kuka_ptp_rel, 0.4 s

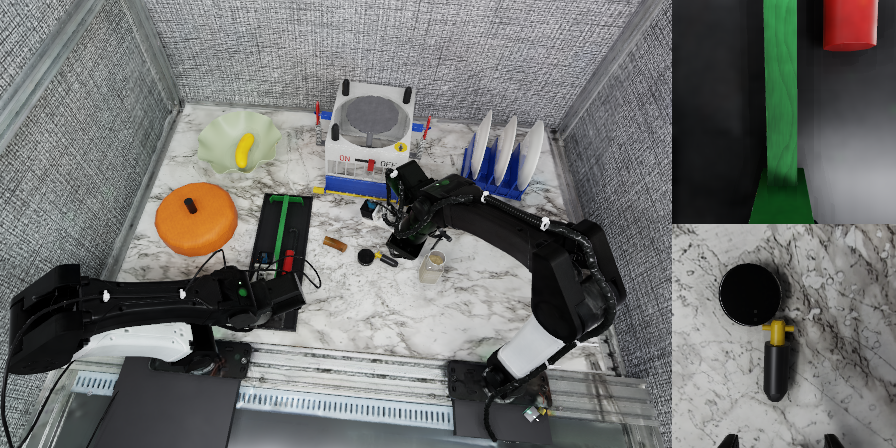R joints 37 96 67 -50 -6 -29, 263 -92 87, 9 19 -98, 91 -41 1, 40. L joints -64 60 24 -47 -16 -64, 109 188 32, 31 1 -95, 0 -100 -1, 20. Camera -161 22 871, 51 3 -86, 9 -100 1

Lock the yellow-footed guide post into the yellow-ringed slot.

R: PTP_REL {A1 0.36, A2 1.45, A3 -2.29, A4 3.85, A5 0.04, A6 0.41}
R: GRIP(40.2)
L: GRIP(0.0)
